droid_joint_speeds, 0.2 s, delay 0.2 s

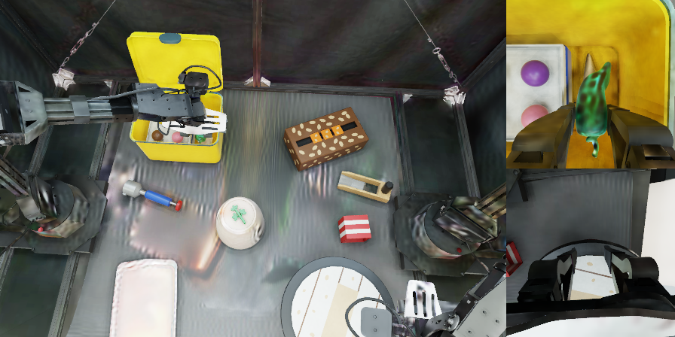R joints 55 -16 34 -3 70 59, -207 -315 143, 0 3 -100, -100 7 0, 33. L joints 27 11 20 20 52 -74, 224 136 80, 31 -1 -95, -2 -100 0, 30. Camera -189 -24 871, 37 2 -93, 6 -100 0

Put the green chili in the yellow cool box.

[0.00, 0.01, 0.02, 0.00, -0.02, 0.00, 0.49, 0.00, 0.00, 0.00, 0.00, 0.00, 0.00, 0.70]
